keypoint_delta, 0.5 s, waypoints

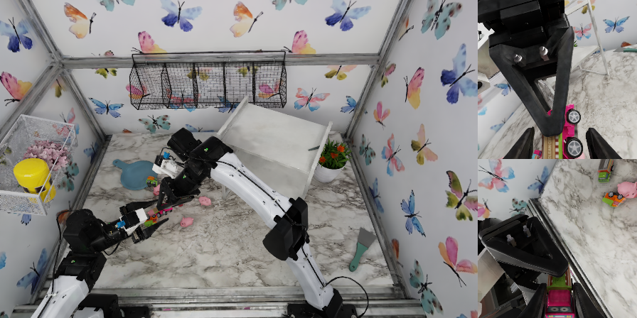R -206 637 358, -66 70 -28, 48 68 55, 25. L -223 653 348, 83 9 55, 46 44 -77, 51. Camera 893, 0 77 63, 100 0 0

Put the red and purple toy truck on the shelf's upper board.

R535465499499516535501504529 L470515498500517487500523501
